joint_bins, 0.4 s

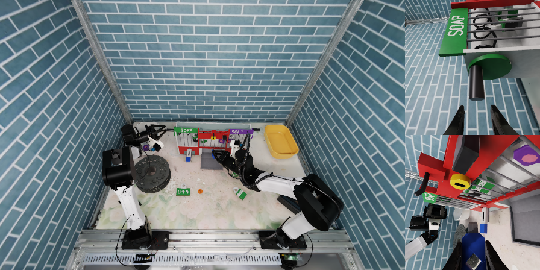R joints 37 91 41 33 -5 65, 357 -15 172, 71 65 -28, 7 -46 -88, 27. L joints 15 122 70 54 76 89, 497 264 202, 47 -88 1, 4 1 -100, 32. Camera -126 60 893, 64 -1 -77, 0 -100 1

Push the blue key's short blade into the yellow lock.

127 144 120 182 129 177 0 128 128 128 128 128 128 87
